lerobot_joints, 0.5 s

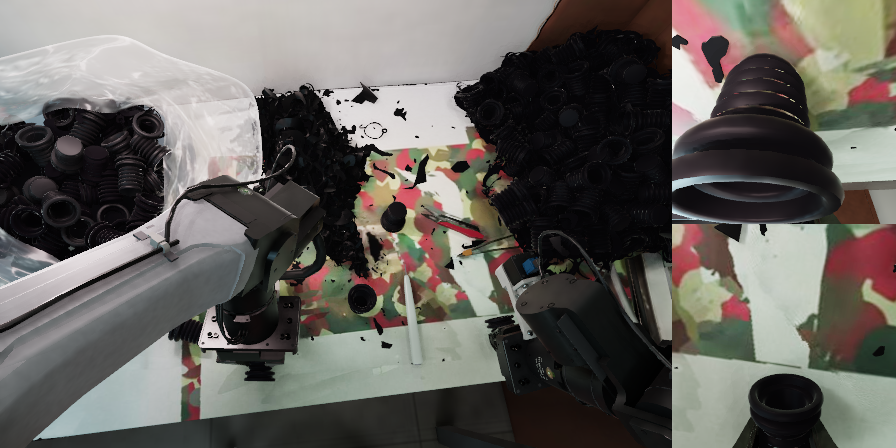R joints 36 68 26 -30 9 25, 190 -204 18, 33 6 -94, 16 -99 0, 27. L joints -38 112 72 -68 12 -30, 193 116 30, -36 3 -93, -11 -99 1, 26. Camera 148 48 541, 39 -7 -92, -9 -100 4
{"right_j1.pos": 35.9, "right_j2.pos": 67.7, "right_j3.pos": 25.8, "right_j4.pos": -30.1, "right_j5.pos": 8.6, "right_j6.pos": 25.4, "right_grip.pos": 30, "left_j1.pos": -38.1, "left_j2.pos": 111.7, "left_j3.pos": 72.2, "left_j4.pos": -68.4, "left_j5.pos": 11.6, "left_j6.pos": -30.0, "left_grip.pos": 28}

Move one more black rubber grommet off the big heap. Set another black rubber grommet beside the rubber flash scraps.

{"right_j1.pos": 35.8, "right_j2.pos": 67.7, "right_j3.pos": 25.8, "right_j4.pos": -30.1, "right_j5.pos": 8.6, "right_j6.pos": 25.4, "right_grip.pos": 18, "left_j1.pos": -38.1, "left_j2.pos": 113.3, "left_j3.pos": 71.2, "left_j4.pos": -66.9, "left_j5.pos": 11.5, "left_j6.pos": -29.8, "left_grip.pos": 16}
